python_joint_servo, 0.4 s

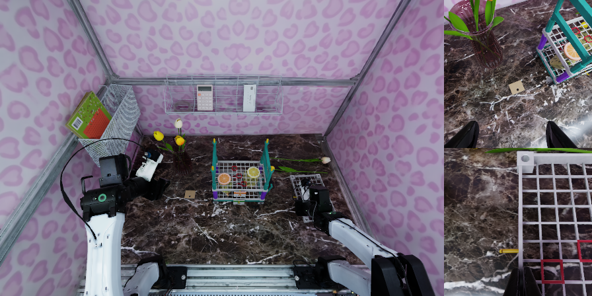R joints 4 66 22 -7 1 2, 282 -284 53, 62 3 -78, 5 -100 0, 4. L joints 11 59 76 -68 25 28, 257 282 303, 64 -31 -71, -43 -90 0, 63. Camera -81 59 886, 63 1 -77, 0 -100 -1
right.servo_j([0.077, 1.153, 0.392, -0.120, 0.011, 0.029])
right.gripper.move(0.004)
left.servo_j([0.199, 1.033, 1.330, -1.181, 0.440, 0.489])
left.gripper.move(0.063)

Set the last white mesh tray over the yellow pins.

right.servo_j([0.078, 1.146, 0.396, -0.112, 0.013, 0.028])
right.gripper.move(0.000)
left.gripper.move(0.064)
